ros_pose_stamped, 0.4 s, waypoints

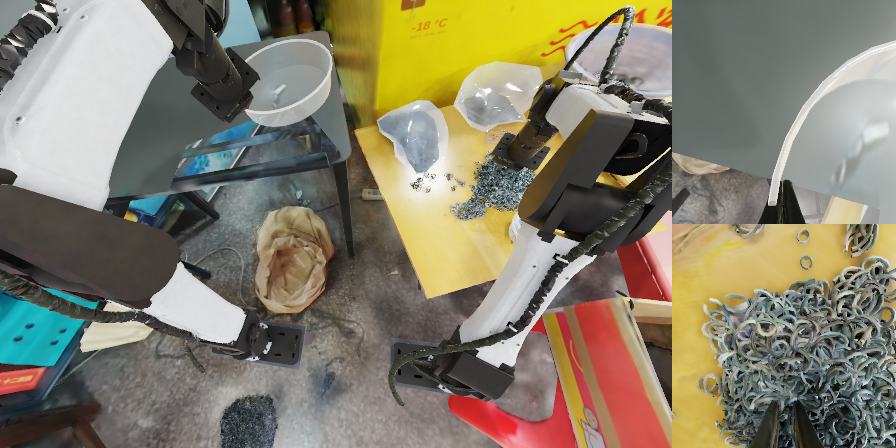R 494 -392 32, 22 -13 -97, -54 -84 -1, 13. L 431 235 278, 50 24 -83, 74 -61 27, 3. Camera 44 -36 548, 43 15 -89, 12 -99 -11
right_pose: {position: {x: 0.4938, y: -0.3919, z: 0.0322}, orientation: {x: 0.952, y: -0.277, z: 0.126, w: 0.033}}
right_gripper: {position: 0.0132}
left_pose: {position: {x: 0.4308, y: 0.2352, z: 0.2780}, orientation: {x: 0.850, y: 0.439, z: 0.291, w: 0.009}}
left_gripper: {position: 0.0028}

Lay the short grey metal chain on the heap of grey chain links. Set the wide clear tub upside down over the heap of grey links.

right_pose: {position: {x: 0.4921, y: -0.3925, z: 0.0345}, orientation: {x: 0.952, y: -0.276, z: 0.129, w: 0.034}}
right_gripper: {position: 0.0093}
left_pose: {position: {x: 0.4311, y: 0.2352, z: 0.2858}, orientation: {x: 0.849, y: 0.440, z: 0.292, w: 0.009}}
left_gripper: {position: 0.0006}
